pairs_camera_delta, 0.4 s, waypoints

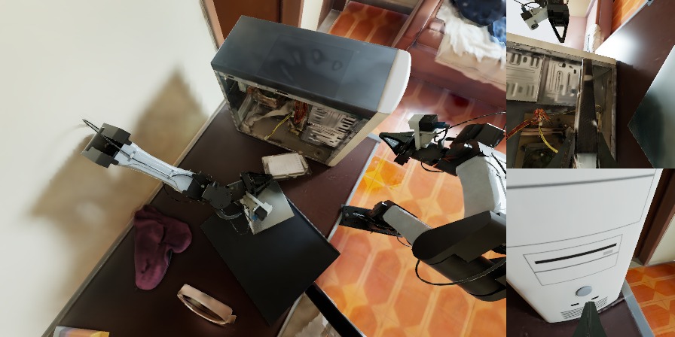R 409 -103 543, -65 -52 55, 69 -71 15, 0. L 52 35 575, 92 -33 23, 1 59 81, 21. Camera 713, -11 -29 -95

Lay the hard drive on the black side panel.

L: position x=-9 y=+145 z=-46 rotation rx=+13.4 ry=+9.6 rz=+19.7 grip=-21
